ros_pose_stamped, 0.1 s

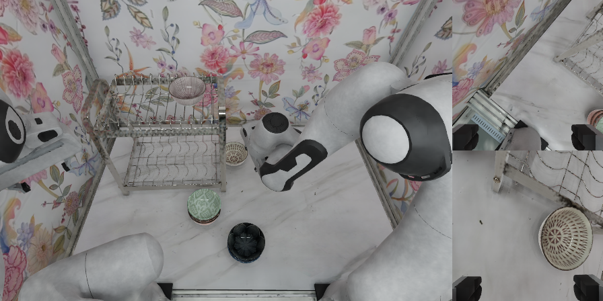R 454 -42 134, 31 13 -94, 87 37 33, 76. L 201 470 387, 0 0 -100, 64 -77 0, 78. Camera -129 54 880, 64 0 -77, 0 -100 0
right_pose: {position: {x: 0.4541, y: -0.0423, z: 0.1337}, orientation: {x: 0.541, y: 0.824, z: 0.139, w: 0.094}}
right_gripper: {position: 0.0761}
left_pose: {position: {x: 0.2013, y: 0.4698, z: 0.3866}, orientation: {x: 0.940, y: 0.341, z: 0.001, w: 0.001}}
left_gripper: {position: 0.0780}

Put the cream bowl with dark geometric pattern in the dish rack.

right_pose: {position: {x: 0.4721, y: -0.0245, z: 0.1278}, orientation: {x: 0.515, y: 0.840, z: 0.148, w: 0.091}}
right_gripper: {position: 0.0780}
left_pose: {position: {x: 0.2015, y: 0.4699, z: 0.3863}, orientation: {x: 0.940, y: 0.341, z: 0.001, w: 0.001}}
